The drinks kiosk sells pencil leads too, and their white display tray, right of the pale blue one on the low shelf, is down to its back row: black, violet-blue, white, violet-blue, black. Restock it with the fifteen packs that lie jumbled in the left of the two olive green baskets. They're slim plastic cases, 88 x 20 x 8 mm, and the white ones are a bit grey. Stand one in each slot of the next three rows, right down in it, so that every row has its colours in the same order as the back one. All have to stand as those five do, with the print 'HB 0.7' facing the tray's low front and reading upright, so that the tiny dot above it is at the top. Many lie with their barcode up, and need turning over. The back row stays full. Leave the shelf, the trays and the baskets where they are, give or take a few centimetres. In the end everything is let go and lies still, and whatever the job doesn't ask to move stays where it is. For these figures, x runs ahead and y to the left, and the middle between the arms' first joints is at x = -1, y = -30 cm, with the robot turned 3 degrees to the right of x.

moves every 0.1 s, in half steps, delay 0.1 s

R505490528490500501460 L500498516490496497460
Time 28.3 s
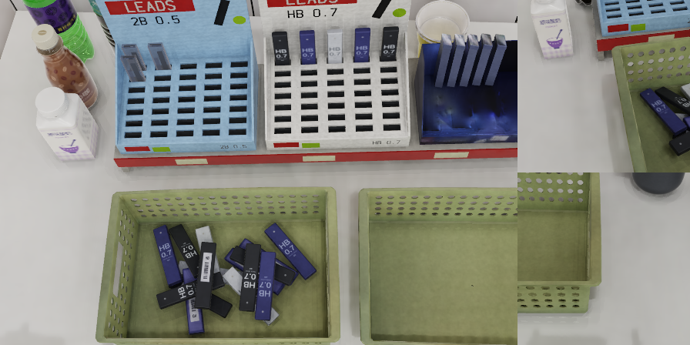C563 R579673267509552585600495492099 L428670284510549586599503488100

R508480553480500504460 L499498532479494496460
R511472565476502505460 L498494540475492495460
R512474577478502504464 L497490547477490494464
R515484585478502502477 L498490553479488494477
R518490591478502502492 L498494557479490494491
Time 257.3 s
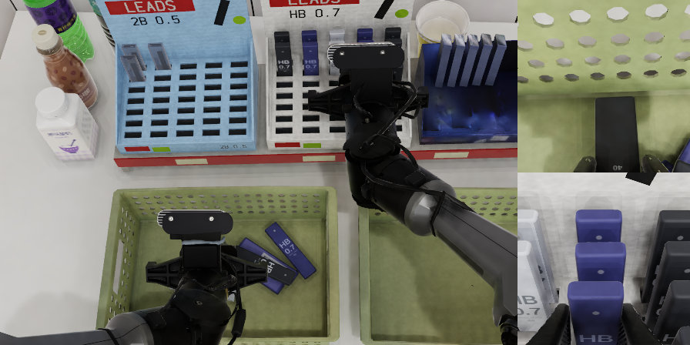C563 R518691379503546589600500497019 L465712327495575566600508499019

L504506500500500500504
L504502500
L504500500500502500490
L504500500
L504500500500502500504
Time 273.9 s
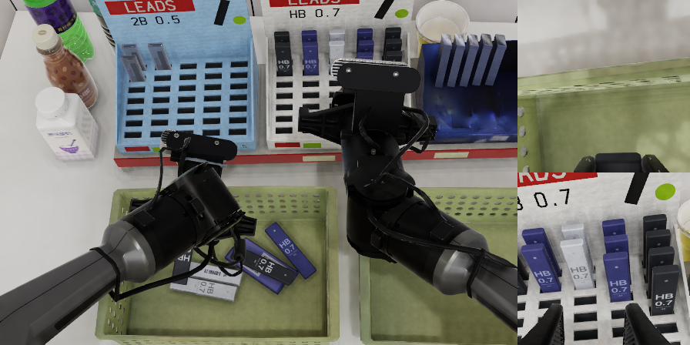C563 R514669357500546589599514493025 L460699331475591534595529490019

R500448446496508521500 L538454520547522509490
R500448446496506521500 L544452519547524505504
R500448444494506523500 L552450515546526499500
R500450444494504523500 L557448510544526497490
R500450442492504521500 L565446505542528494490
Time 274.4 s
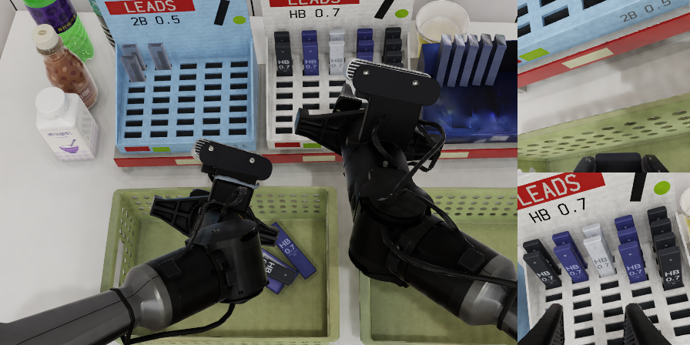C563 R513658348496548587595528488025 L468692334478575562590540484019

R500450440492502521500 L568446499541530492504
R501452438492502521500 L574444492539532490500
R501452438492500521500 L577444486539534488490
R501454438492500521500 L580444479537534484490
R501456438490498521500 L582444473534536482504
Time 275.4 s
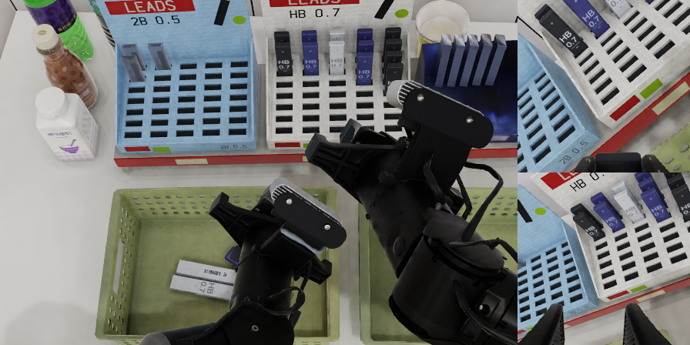C563 R512643326482556581584551483025 L490679330509548587569560459019

R505464433488494521500 L504488498521570624490
R507466433488492519500 L504488498519570627490
R507468431486492518500 L504486500519570627504
R507468431486492518500 L504486500519568627500
R490498467487498507500 L504486500518564617490
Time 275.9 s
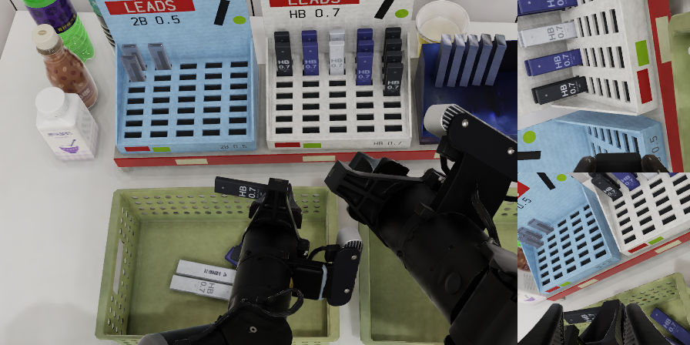C563 R513637313471559575577561482025 L491679330510548587473586456019

R472528503488504497500 L504486500518560609490
R468540519491508491500 L504486500515546583504
R463556528489510487500 L504486500515546583500
R463562534489512487500 L504486502515548587500
R471552531493510489500 L504486502514544577490
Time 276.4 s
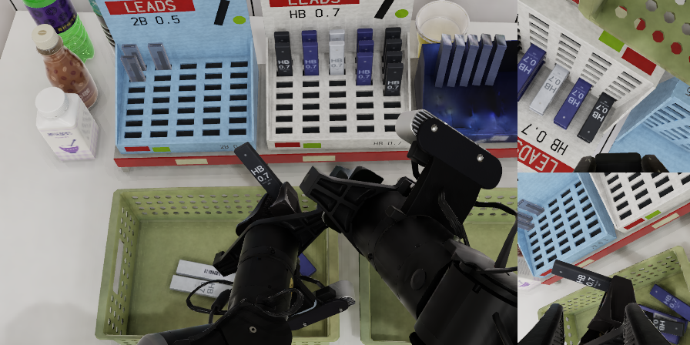C563 R507642314473566571577558475025 L490679329510548587412545485019

R477552533495510488500 L504486500512542575504
R485546534495510488500 L504486502511538569500
R488542535497510490500 L504484502513536565500
R491536529497510490500 L504484502512530553490
R497528526497508492500 L504484502509528549490
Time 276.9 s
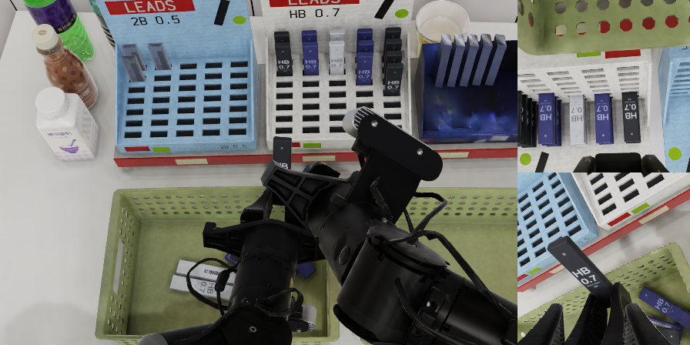C563 R501653319481571568580551468025 L490680329510548587401494515019

R501522524499506494500 L504484502509526545504
R504518522500506496500 L504484502508524539500
R504516518 L504486502508520533500
R502512516 L504486502507518529500
R500512516500502498500 L504484502507516527500
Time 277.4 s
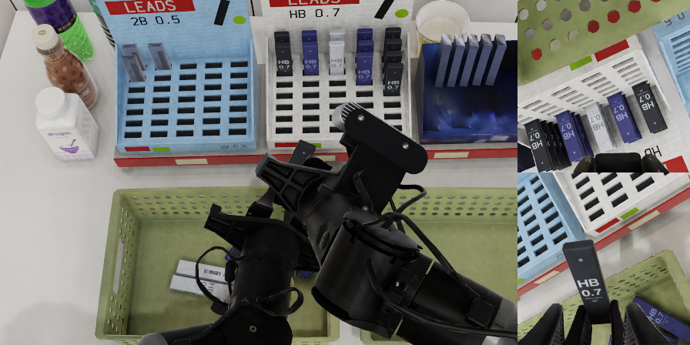C563 R501657323486573567580548465025 L490679329510548587411465530019

R498512516 L504486502507516527500
R497510514 L504486502506514521500
R497506508 L504486502505508512500
R494502505 L504486502504504504500
R496500504 L504486502
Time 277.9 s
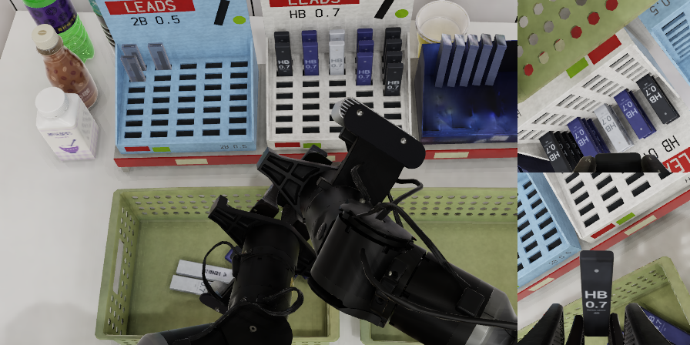C563 R501659325487573567580547463025 L490679329510548587421451536019

R496500504 L504486502
R496500504 L504486502
L504486502
L504488500
L502492500502502500490
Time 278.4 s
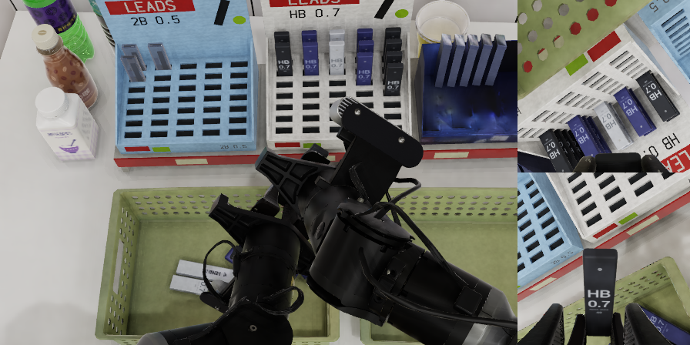C563 R501659326487573567580548464025 L491679330511547587421451536019

L500494500502500500504
hold
hold
L498500500500500500490
hold
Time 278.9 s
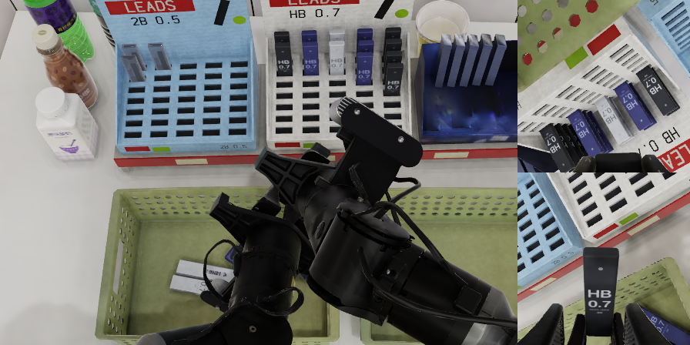C563 R501659326487573567580548464025 L491678330511547588421451536019

R499514512498502500510 L498500500500500500504
R500524522496502502510
R501530526496502504505 L498502500500500500490
R498524516
R497524512 L498502500500500500504
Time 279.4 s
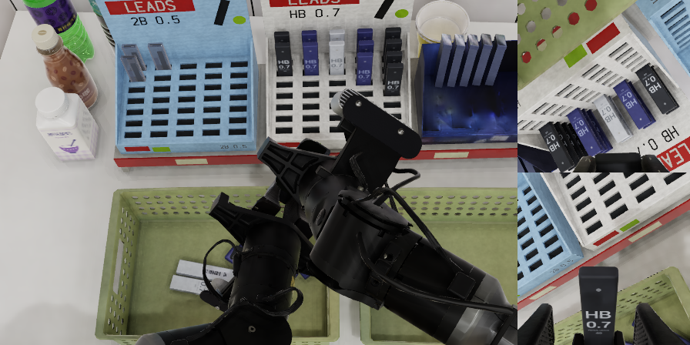C563 R501662329487573567579548463034 L491677330512546588421451536019

R497524510
R499524510 L498502500500498500490
R499522506
R498520504 L498502500500500500504
R498520504
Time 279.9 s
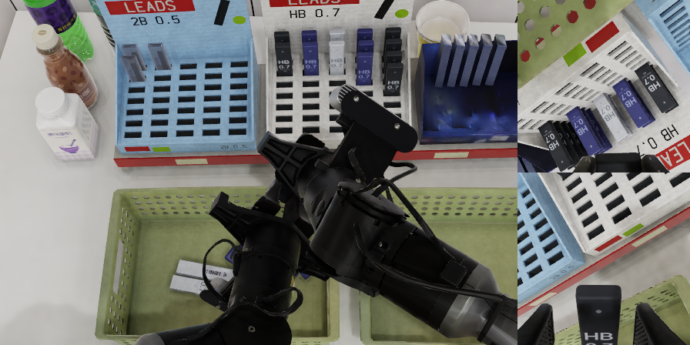C563 R500664332486573567579549463034 L491677330512546588421451536019

R498520504 L500504500498500502490
R500520504
R500518502 L500502500500500500504
R500514500
R500512498 L500502500500498500490
